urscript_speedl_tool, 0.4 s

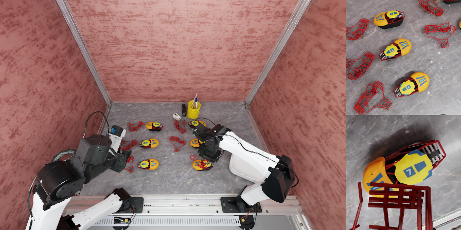R 187 746 306, 2 100 -3, 86 -3 -50, 34. L -188 528 249, 24 70 67, 94 0 -34, 51. Camera 888, 1 77 63, 100 -1 0

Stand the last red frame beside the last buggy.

speedl(in_tool([-0.064, -0.092, 0.012, -0.01, -0.01, 0.10]), a=5) # right
rq_move(179) # right
speedl(in_tool([0.000, 0.000, 0.000, 0.00, 0.00, 0.00]), a=5) # left
rq_move(113) # left
